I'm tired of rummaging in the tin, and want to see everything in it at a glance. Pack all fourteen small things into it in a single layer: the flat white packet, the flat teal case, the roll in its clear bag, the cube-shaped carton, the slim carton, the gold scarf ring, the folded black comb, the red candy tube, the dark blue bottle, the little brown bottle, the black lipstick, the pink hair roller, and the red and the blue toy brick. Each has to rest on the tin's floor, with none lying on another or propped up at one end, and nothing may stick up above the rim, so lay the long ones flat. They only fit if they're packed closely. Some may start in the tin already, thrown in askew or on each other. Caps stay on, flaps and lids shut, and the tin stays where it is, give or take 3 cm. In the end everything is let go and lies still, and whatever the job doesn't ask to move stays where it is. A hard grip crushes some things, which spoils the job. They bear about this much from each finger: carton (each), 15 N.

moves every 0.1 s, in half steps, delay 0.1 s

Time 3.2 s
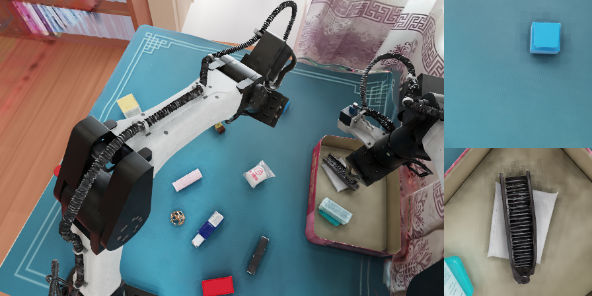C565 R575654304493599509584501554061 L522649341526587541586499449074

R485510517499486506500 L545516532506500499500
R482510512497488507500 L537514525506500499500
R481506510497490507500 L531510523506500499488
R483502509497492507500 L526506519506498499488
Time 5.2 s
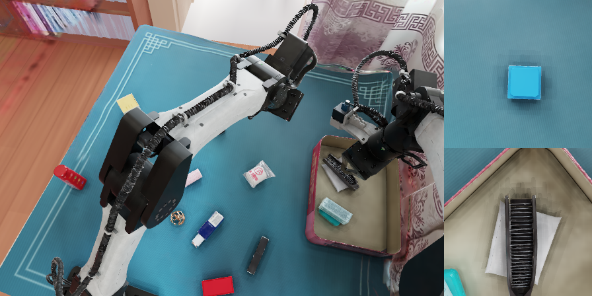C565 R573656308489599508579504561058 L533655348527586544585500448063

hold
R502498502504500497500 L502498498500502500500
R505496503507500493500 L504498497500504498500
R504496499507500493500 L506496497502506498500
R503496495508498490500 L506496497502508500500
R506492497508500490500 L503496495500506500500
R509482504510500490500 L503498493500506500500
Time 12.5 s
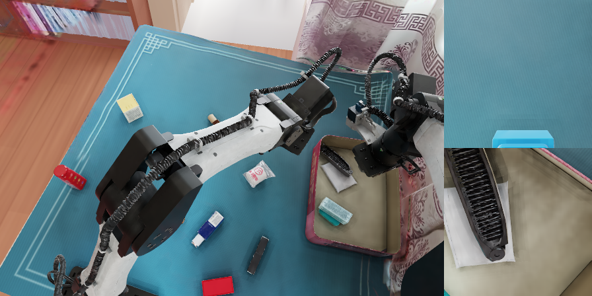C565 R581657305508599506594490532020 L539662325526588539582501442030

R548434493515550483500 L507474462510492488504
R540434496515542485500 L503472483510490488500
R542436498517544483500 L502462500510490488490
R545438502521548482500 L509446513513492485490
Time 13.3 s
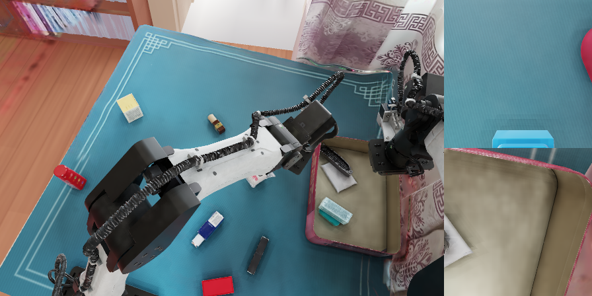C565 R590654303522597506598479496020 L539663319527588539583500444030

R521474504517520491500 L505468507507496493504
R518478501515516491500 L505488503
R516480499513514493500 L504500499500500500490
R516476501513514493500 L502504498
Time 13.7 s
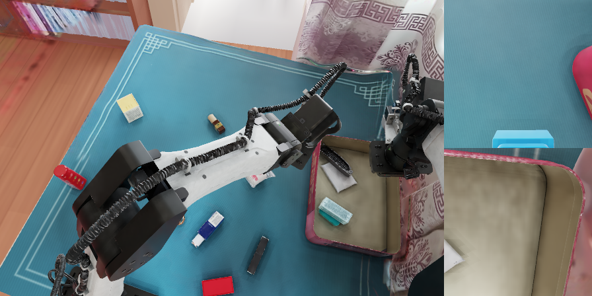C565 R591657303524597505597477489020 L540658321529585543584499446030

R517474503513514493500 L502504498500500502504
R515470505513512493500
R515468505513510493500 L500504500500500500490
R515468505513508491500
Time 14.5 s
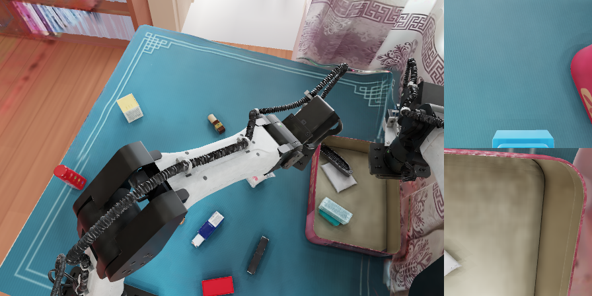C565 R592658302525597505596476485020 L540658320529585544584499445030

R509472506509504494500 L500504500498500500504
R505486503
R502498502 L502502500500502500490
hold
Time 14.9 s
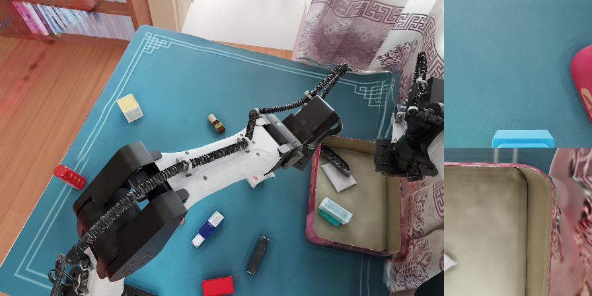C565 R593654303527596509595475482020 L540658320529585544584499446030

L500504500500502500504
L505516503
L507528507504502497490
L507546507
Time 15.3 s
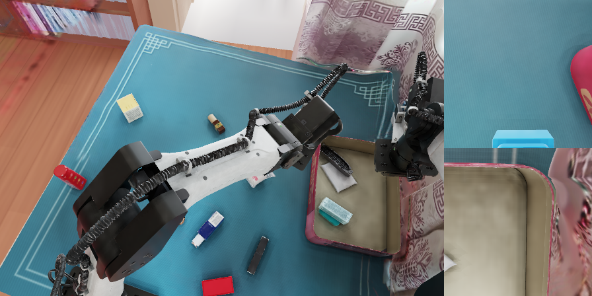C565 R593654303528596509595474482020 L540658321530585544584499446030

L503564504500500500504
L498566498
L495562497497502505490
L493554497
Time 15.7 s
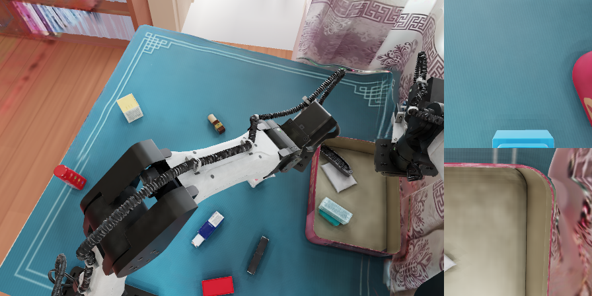C565 R593654303528596509595474482020 L541662321531584545584498446030

L493550497498502502504
L493550495
L491548496497502505490
L489546494497500505490
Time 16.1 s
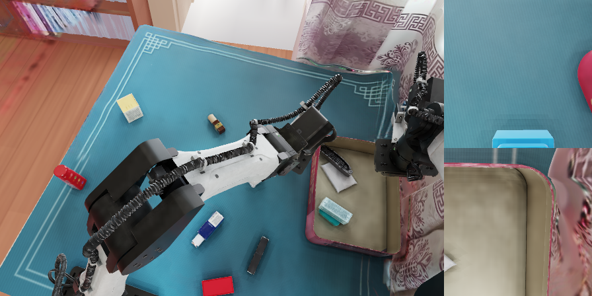C565 R593654303528596509595474482020 L541666321531584545584498445030

L488548492495500507504
L486550492495502507500
L486546492495502507490
L488540492497502507490
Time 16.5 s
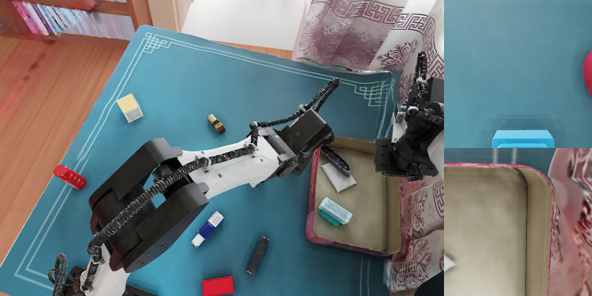C565 R593654303528596509595474482020 L541668321531584545584499446030

L489534494497502505504
L489532494
L488532492497500505490
L488532492497502505490
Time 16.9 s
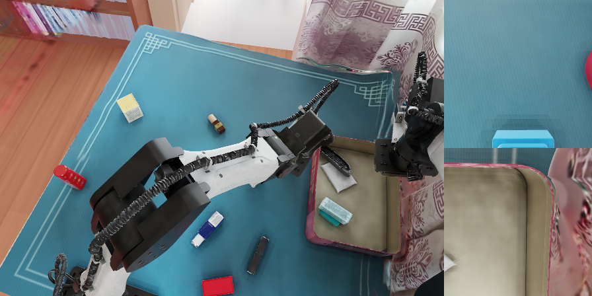C565 R593654303528596509595474482020 L541670321531584545584499446030

L491528494497502505504
L495516497
L498504500500502502490
hold
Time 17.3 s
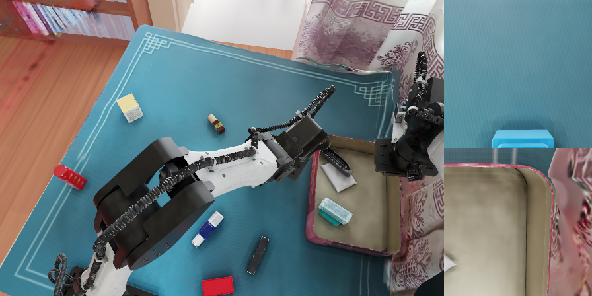C565 R593654303528596509595474482020 L540673320529585544584499445030

L500500500500500500504
hold
R500502500500500500514 L498500500500500500515
L498500500500500500515
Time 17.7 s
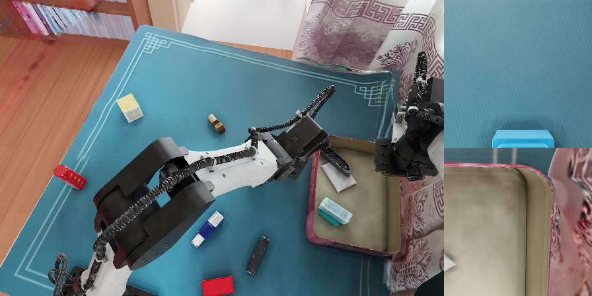C565 R593654303528596509595474482023 L540673320529585544584500445032

R500502500500500500494 L498500500498500500510
R500502500500500500487
R500502500500500500493
hold
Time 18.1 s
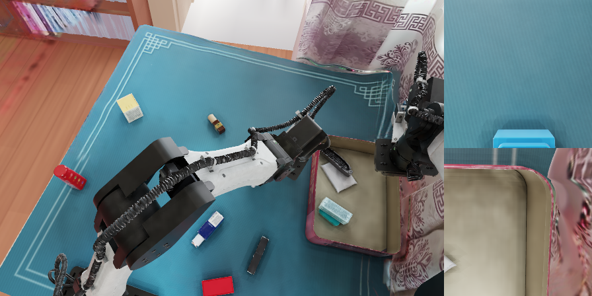C565 R593654303528596509595474481021 L540673320529585544584500445044

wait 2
R493490503498492502500 L500478500
R483478509497486505500 L500458498
R469476506490474510506 L497428496
R454474503483466516506 L497398496498500500500
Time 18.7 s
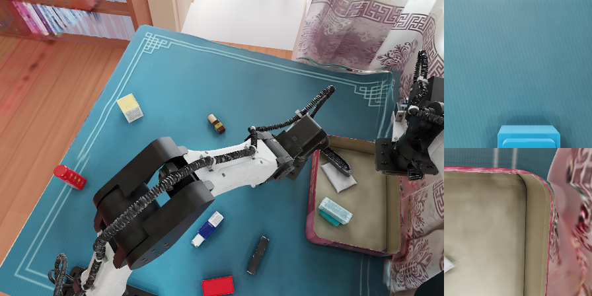C565 R593652304528595511595474484022 L539673320527586543584501445044

R455490490481470516500 L499398496
R449506489477468517500 L491382496499496492500
R447514490477466517500 L476380492496492489500
R445510500481464518500 L466376490493490487500
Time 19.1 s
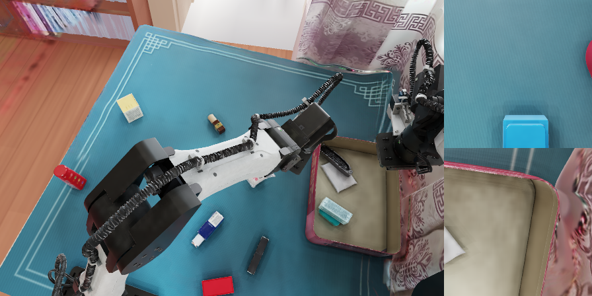C565 R591648305524597510597476497026 L538664320526587541584500445044

R453506499485472515500 L474396493495490487500
R453504501485470515511 L463408489491484485500
R451506501485468515511 L445420480485480485500
R448508504485464517505 L430424477481476483500
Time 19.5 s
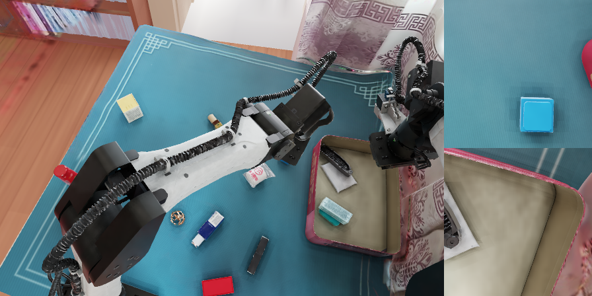C565 R587648306520598509597479510034 L533653320528588539586495449044

R443510503483460517500 L416428477478470482500
R440510503483458519500 L409444472476468480500
R445510500485462517500 L423464470477472484500
R443512501485460519510 L421476468477472484506
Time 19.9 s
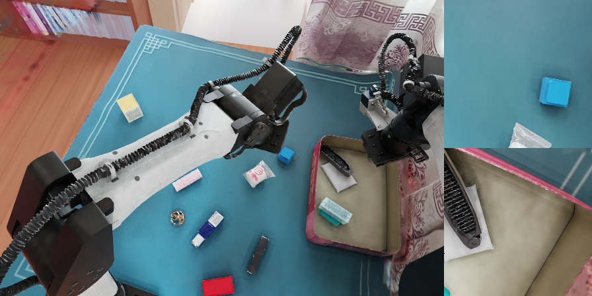C565 R583648309515599508595483527036 L521644320530589536592484463044

R443512501485458519510 L420478466476470482506
R445512502487462519505 L427478467479472484500
R447516502487464517500 L425476469479470484500
R447518502489464516500 L425478469476470482500
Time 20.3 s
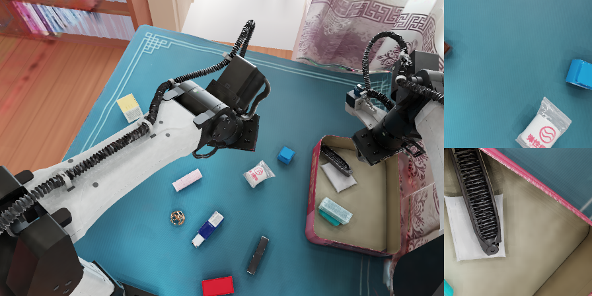C565 R579649311510599508590488543046 L508643318530590531595476479050

R452518503488468514500 L430484466477474486500
R455524498488472514506 L426486465475472486500
R461526497488476512506 L426486463475472486500
R464528493488480512500 L430486462477474486500
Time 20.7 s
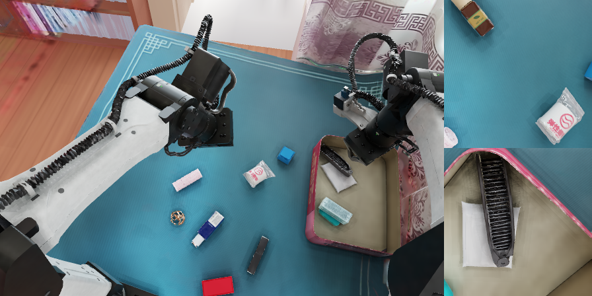C565 R576651312506600507584491554050 L497643317531592526595469496050

R468524492490486512500 L425486461475472486500
R470520491490490512500 L425486459473472487500
R472518491492492510500 L433488460475474488500
R472518491492494510500 L429490457473472489506
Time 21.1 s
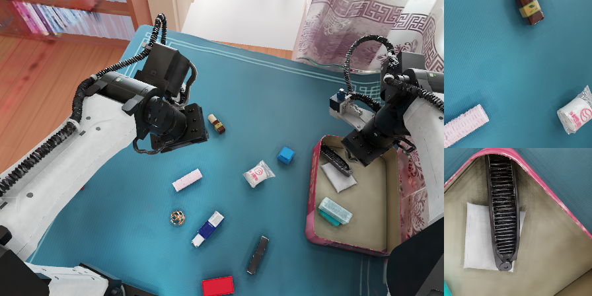C565 R575652312505600507581492558051 L484642315532592521593465514050

R472518491492494510500 L428490455473472489506
R472518491492494510500 L435490455476474490500
R476518490492496510500 L433490456474474491500
R484516491491498508500 L432490452471474489500
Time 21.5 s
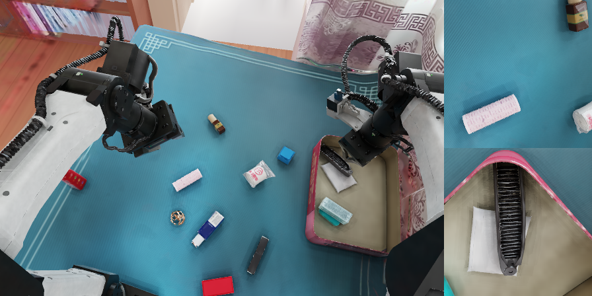C565 R573652313503600507580493559051 L471642314532593517588464532055

R492510489493498503500 L436490455474476491500
R496502489494500501500 L437488457474476491500
R499496492 L437486459474478491500
R499496494 L442484464478480492500
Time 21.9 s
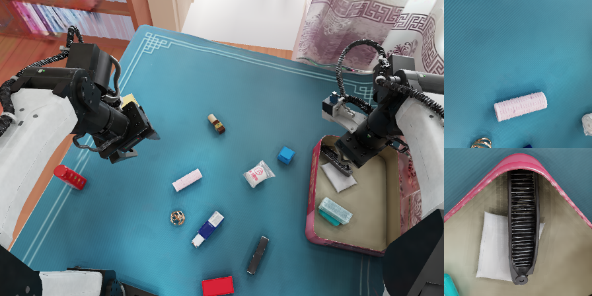C565 R572654312501600504580497560051 L458643311533594512580466550055

R500496498 L439484469476478492500
R500496500 L439486467474478493500
R500496502 L445488470474480493500
R502496502 L443488466472480493500
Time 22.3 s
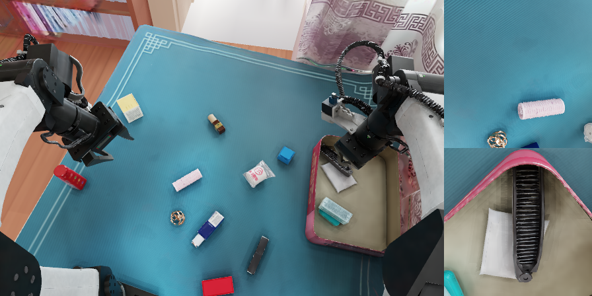C565 R571655311501600502580498560051 L445642310533594508570470565055

R502496502 L440488465472478493500
R502496502 L445488466474480493500
R502496502 L440488465473478495500
R502496502 L438488463471478495500
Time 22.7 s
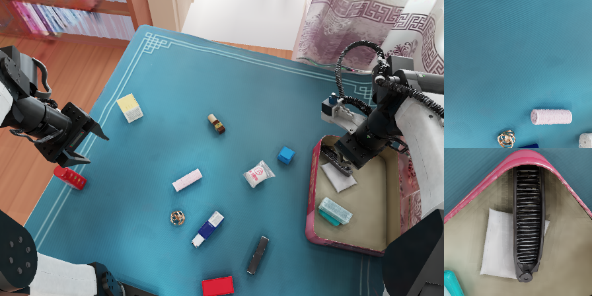C565 R571655311501600502580498560051 L433642308534594504559475577055

R502496502 L444488464471480497500
R502496502 L440492461469480498500
R502496502 L437492459467478498500
R502496502 L442492462469480498500
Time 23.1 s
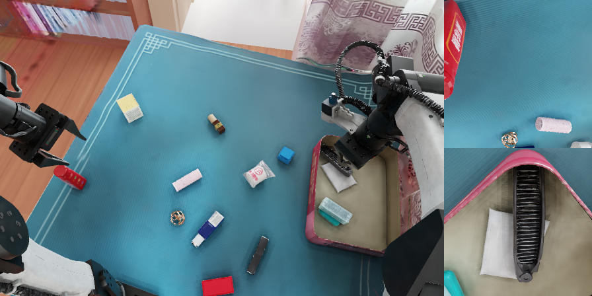C565 R571655311501600502580498560051 L422642308536593501547481586055

R502496502 L448496463471480499500
R502496502 L463496464473484499500
R502496502 L469494467475486499500
R502496502 L476494470475486499500
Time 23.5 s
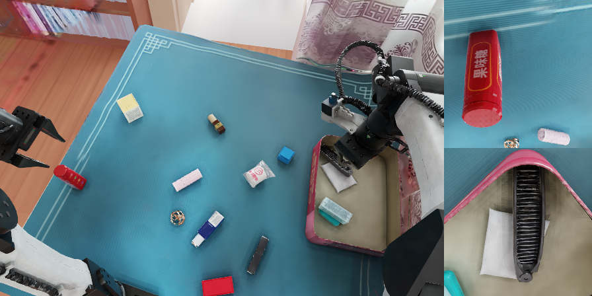C565 R571655311501600502580498560051 L411644307535594498538488592055

R502496502 L484492470477488498500
R500496502 L492496471479488496512
R502496502 L496496470481490496512
R502496502 L497498472481490496506
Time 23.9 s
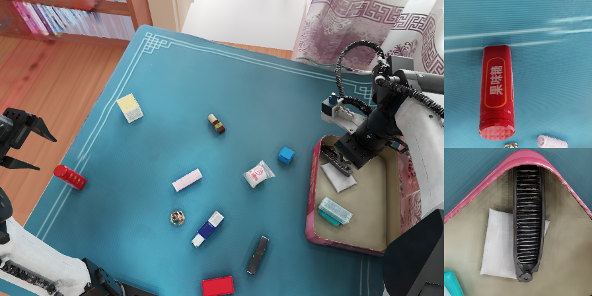C565 R571655311501600502580498560051 L406645306535593496533491594067

R500496502 L497498474483490497500
R502496502 L497500476483492497500
L497498476483492497500
L500496478485494497500
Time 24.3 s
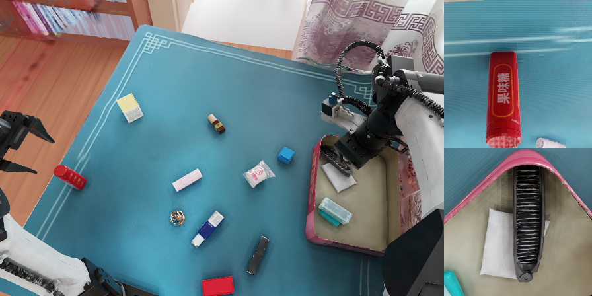C565 R571654311501600502580498560051 L405647306536593495530493595067

L504492479485494499500
L506488480487496498500
L508488480487496498500
L508488480487496498500
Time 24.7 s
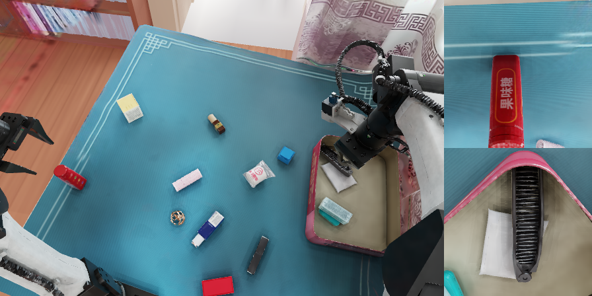C565 R571654311501600503580498560051 L404647306536593495529494595067

L508490480487498498500
L509492482489498498500
L508494488493500497500
L507496493
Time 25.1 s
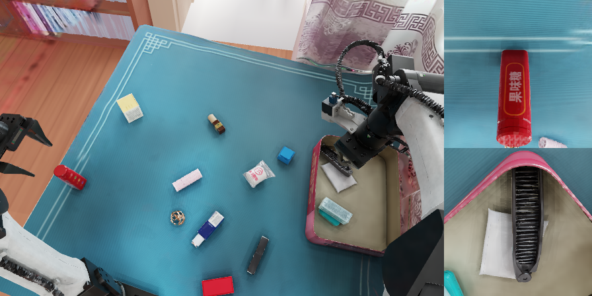C565 R571654311501600503580498560051 L404646304536593492528498596067

L506498497
L504498497
L504498497
L504500497
L506500497
L504500497
L504500497
L503500495
L504500497
L504500497
L504500497
L503500495
L504500497
L504500497
L504498497
L503500495
R501522506504500499500 L503498495
R505544513507502497500 L503498495
R502562512504502497500 L503500495
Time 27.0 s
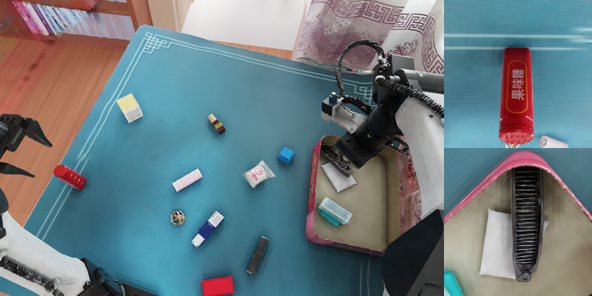C565 R571655311501600503580498560051 L404646303536593491528499596067

R502564512502502498500 L503498495
R503550516 L503498495
R502544512 L504498497
R503542507 L504498497
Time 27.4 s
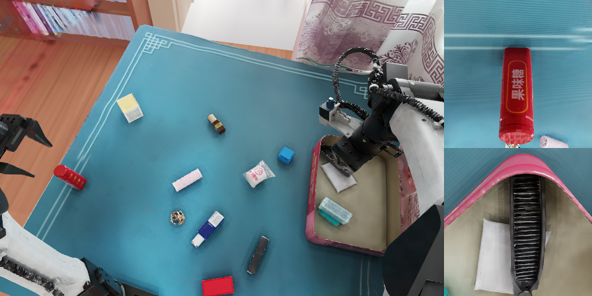C565 R571659312501600504580497560051 L404646303536593491528499596067

R503538504 L503498495
R501536504 L503498495
R500536502 L503498495
R500536502 L503498495
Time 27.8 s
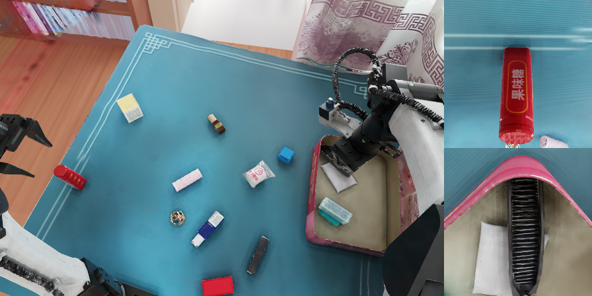C565 R571660312501600504580496560051 L404646303536593491528499596067

R501540506 L503498495
R502542510 L503498495
R502536510 L504498497
R501532506 L504500497
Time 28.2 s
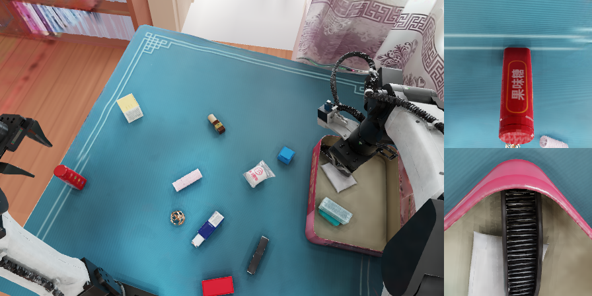C565 R572664313502600504580496560051 L404646303536593491528499596067

R499530504 L503498495
R498530502 L501498496
R500534498 L503500495
R499536496 L504500497
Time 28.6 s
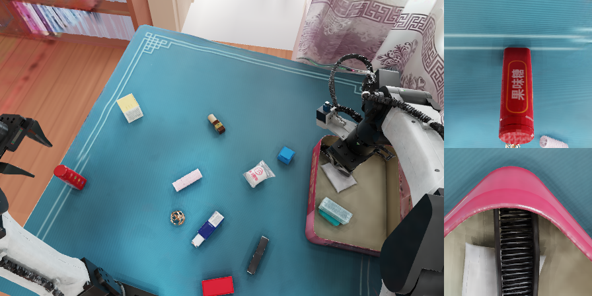C565 R572666314502600505580496560051 L404646303536593491528499596067

R497534496 L504500497
R498526498 L503498495
R498520500 L503500495
R498516500 L503500495
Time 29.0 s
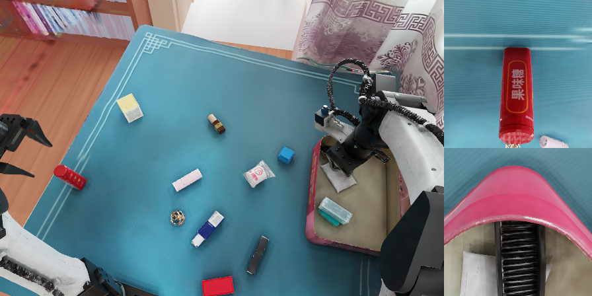C565 R572669313502600505580496559051 L404646303536593491528499596067

R500516498 L504500497
R500516498 L503500495
R499516496 L503500495
R499514496 L501500496
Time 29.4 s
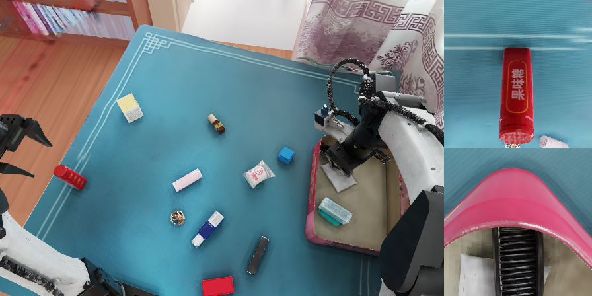C565 R572669314502600504580496559051 L404646303537593491528499596067

R500508498 L502498498
hold
hold
hold
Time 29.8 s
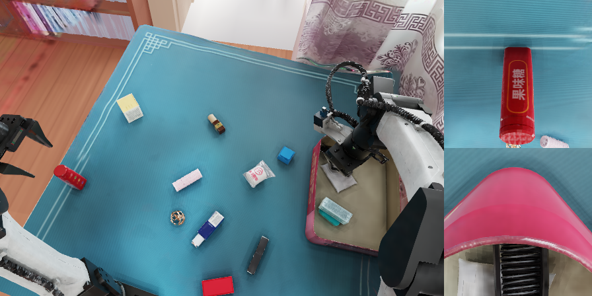C565 R572671313502600503580497560051 L405646303537593491528499596067

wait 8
L502498498
hold
hold
hold
hold
hold
R498498500500500500467 L502498498
R498498500500500500468 L502498498
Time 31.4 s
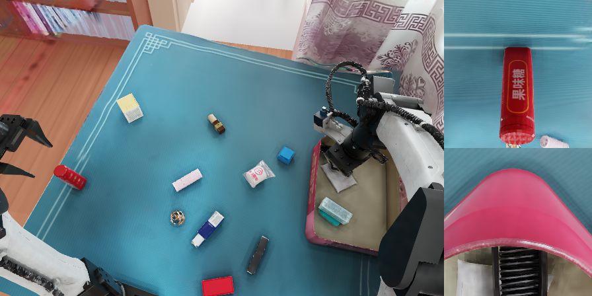C565 R572671313502600504580497560043 L405646303537593491528499596067

R500498500500500500484 L502498498
R500500500500500500494
R500498500500500500494
R498498500500500500494 L504498497
R500498500500500500504 L504498497
L504498497
L501498496
L501498496
L503498495
L504500497
L504500497
L503500495
L503500495
L503500495
L504500497
L503500495
L503500495
L503500495
L504500497
L503500495
L503500495
L503498495
L504500497
L504500497
L503500495
L501500496
L503500495
L504498497
L504498497
R500480502 L503500495
R501458504 L501500496
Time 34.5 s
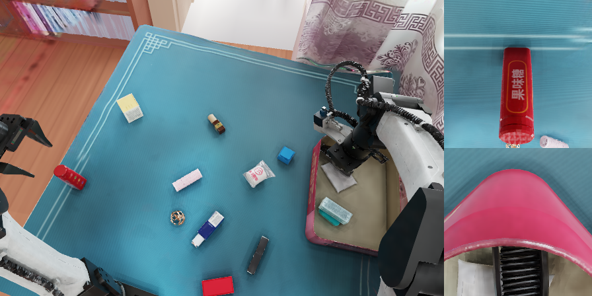C565 R572670313502600503580497560025 L404646303536593491528499596067

R504434489504502497500 L503500495
R507420472504504497500 L504498497
R522412453505520493500 L504498497
R534396445510534488500
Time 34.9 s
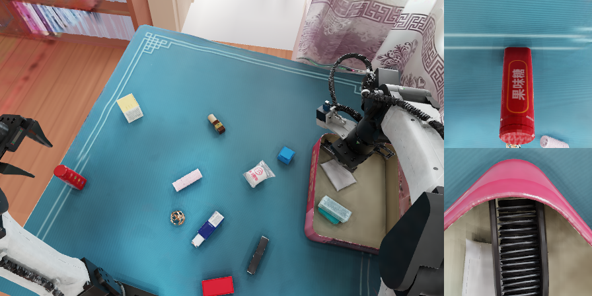C565 R572664314503600504581496559025 L405646303537593491528499596067

R544410443510544486500
R552434441506552487500
R554462451506554487500
R553476459508556488500
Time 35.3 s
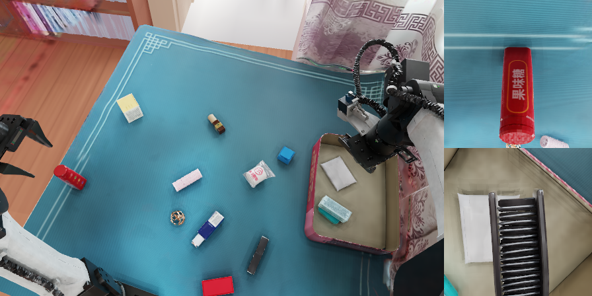C565 R578651309510599509590487543025 L405646303537593491528499596067

R553476468514556487500
R555468479522556486500
R557466489528556485500
R558468497531556482500
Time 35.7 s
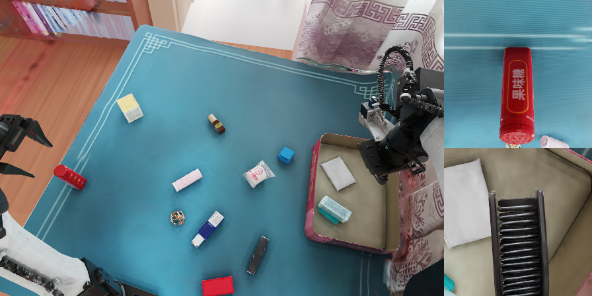C565 R585650303517598506597482515025 L405646303537593491528499596067

R557480501532552484500
R552488504530548486500
R542488506528536488500
R532490506522526490500
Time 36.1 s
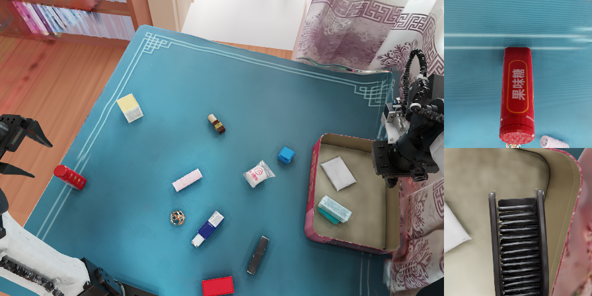C565 R590651302523597509597477495025 L405646303537593491528499596067

R523488504519518490500
R519488503517514491500
R518492499515510493500
R518492497513510493500
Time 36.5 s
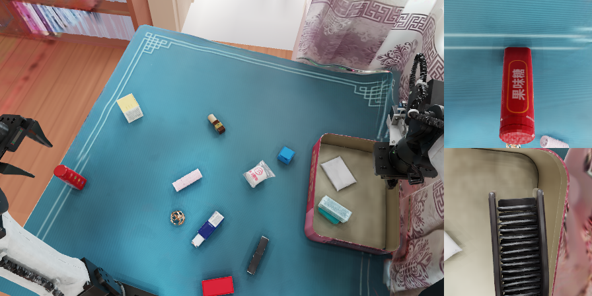C565 R591654301525596509596476487025 L405646303537593491528499596067

R518492497513510493500
R516486501515508493500
R516484501515508493500
R517478503515506493500
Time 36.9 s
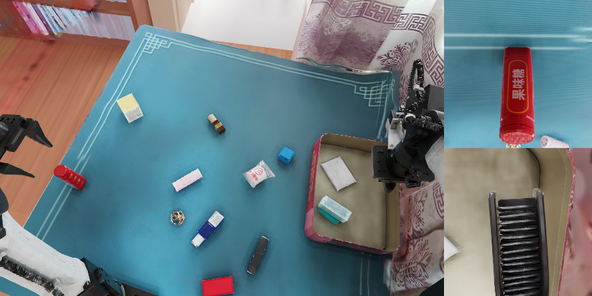C565 R591656300525597509596477485025 L405646303537593491528499596067

R517474505515506493500
R517474503513506493500
R515476503513504493500
R513478504511504494500
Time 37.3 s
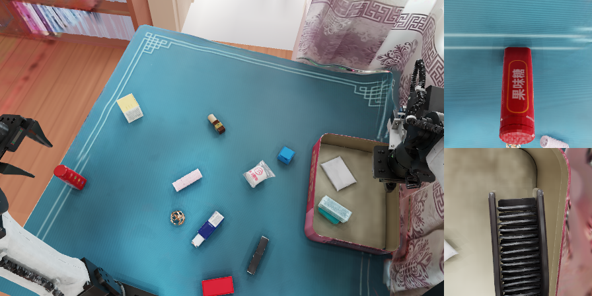C565 R592655300525596510596476484025 L405646303537593491528499596067

R509488502507502495500
R505498503
R502504500
R500504500
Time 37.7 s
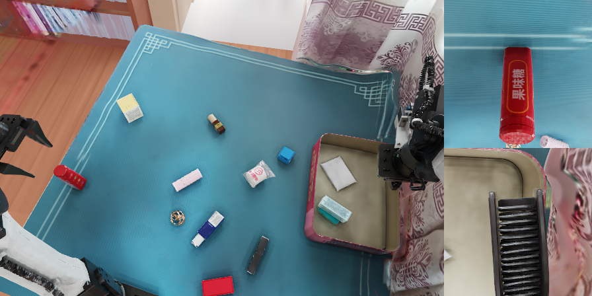C565 R593653301528595514595475481025 L405646303537593491528499596067

hold
R500504498
R498504498
R500504498
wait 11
R497504493491504504500
R495506485481506508500
R497504493481510508500
R501504504483512507500
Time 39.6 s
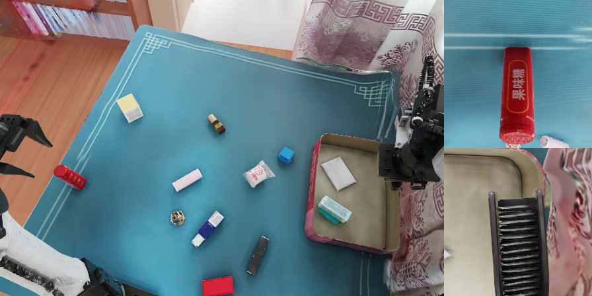C565 R594653301528595512595475481025 L405646303537593491528499596067

R500506500487510507500
R497504494489506504500
R496504489489504504500
R496504491491502504500
